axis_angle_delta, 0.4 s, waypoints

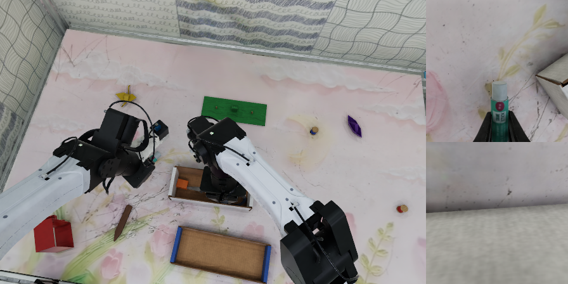R 285 -4 28, -28 -9 -95, 1 -100 9, 18. L 337 202 50, 28 -19 -94, -57 -82 0, 18. Camera 150 12 767, 35 4 -94, 15 -99 1

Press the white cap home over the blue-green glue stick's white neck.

right position: 0.9 0.1 3.2; rotation: 0.48 -0.87 0.10 5.0; gripper: 1.2
left position: 0.0 0.0 0.0; rotation: -0.89 0.44 -0.11 0.1; gripper: 1.3
